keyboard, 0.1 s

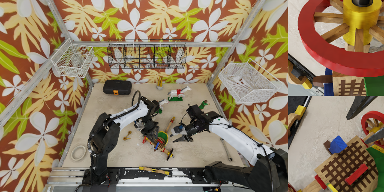R 169 652 217, -76 62 -21, -26 1 97, 32. L 63 683 224, 33 78 -53, 58 28 77, 32. Camera 799, 0 78 63, 100 0 0

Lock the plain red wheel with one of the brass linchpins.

L> a8 f5 w4 i4 e5 l4 x1
